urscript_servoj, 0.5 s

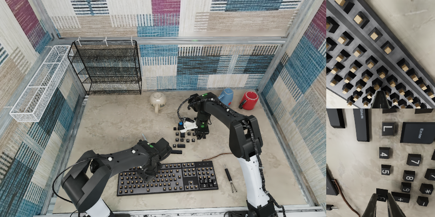R joints 23 133 114 -79 -5 -63, 378 -128 46, -18 3 -98, 98 -7 -18, 15. L joints -46 94 54 -51 0 -93, 182 120 29, -3 1 -100, 74 -68 -3, 0. Camera -117 55 899, 63 0 -78, -2 -100 -2
servoj([0.3967, 2.3221, 1.9901, -1.3814, -0.0827, -1.1066]) # right
rq_move(214) # right
servoj([-0.7944, 1.6411, 0.9424, -0.8953, -0.0046, -1.6209]) # left
rq_move(255) # left

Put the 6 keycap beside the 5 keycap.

servoj([0.3955, 2.3456, 1.9294, -1.3047, -0.0586, -1.1199]) # right
rq_move(255) # right
servoj([-0.7961, 1.6709, 0.9036, -0.8029, -0.0076, -1.6171]) # left
